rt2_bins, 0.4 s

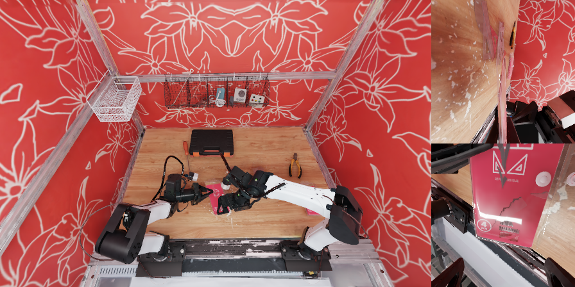R 131 18 135, -18 47 -86, 30 -81 -51, 93. L 225 97 109, 25 -92 -30, 10 -28 95, 8. Camera -131 61 897, 64 1 -77, -1 -100 -2

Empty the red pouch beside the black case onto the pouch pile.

0 120 143 121 109 125 130 1 127 128 127 128 129 128 255
